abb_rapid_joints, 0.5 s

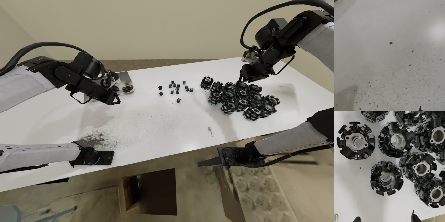R joints 6 92 101 -84 11 2, 326 -394 253, 27 -15 -95, 3 -99 16, 43. L joints -25 74 69 -64 1 1, 256 284 191, 33 -15 -93, -43 -90 0, 47. Camera -61 1 573, 54 1 -84, 0 -100 -1
T_ROB_R: MoveAbsJ [6.1,92.2,100.7,-84.0,10.7,2.2], vmax, fine, tool0;
T_ROB_R: g_MoveTo 42.6;
T_ROB_L: MoveAbsJ [-24.6,74.0,68.9,-64.3,0.5,1.4], vmax, fine, tool0;
T_ROB_L: g_MoveTo 46.7;

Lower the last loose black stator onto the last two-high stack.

T_ROB_R: MoveAbsJ [5.5,90.8,101.2,-84.1,11.6,2.2], vmax, fine, tool0;
T_ROB_R: g_MoveTo 41.9;
T_ROB_L: g_MoveTo 47.0;
